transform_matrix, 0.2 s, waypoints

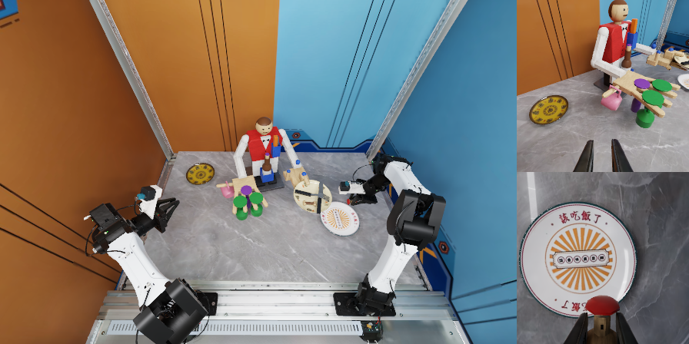R 367 -342 107, 3 34 -94, 100 -3 2, 25. L 250 339 286, 80 -55 -24, -57 -82 -1, 17. Camera -123 55 885, 64 1 -77, 0 -100 -1
right matrix: 0.020 0.999 0.029 0.367 0.941 -0.029 0.338 -0.342 0.338 0.021 -0.941 0.107; gripper: 0.025
left matrix: 0.193 -0.566 0.802 0.250 -0.144 -0.825 -0.547 0.339 0.970 -0.010 -0.241 0.286; gripper: 0.017

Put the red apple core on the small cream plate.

right matrix: 0.040 0.999 0.024 0.366 0.941 -0.046 0.335 -0.342 0.336 0.009 -0.942 0.108; gripper: 0.000
left matrix: 0.193 -0.566 0.801 0.250 -0.146 -0.824 -0.547 0.339 0.970 -0.011 -0.241 0.286; gripper: 0.016
